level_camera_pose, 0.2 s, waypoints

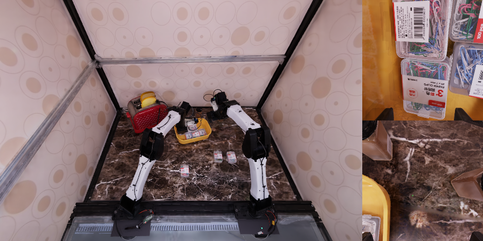R 224 759 675, -7 88 47, 96 -6 26, 88. L -3 824 626, 6 96 27, 24 25 -94, 61. Camera 880, -1 76 65, 100 1 0
R556690419493588547596494526088 L499706406506596527524525406061

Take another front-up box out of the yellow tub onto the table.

R556690419494588548596493527088 L499708407512595528524524406061
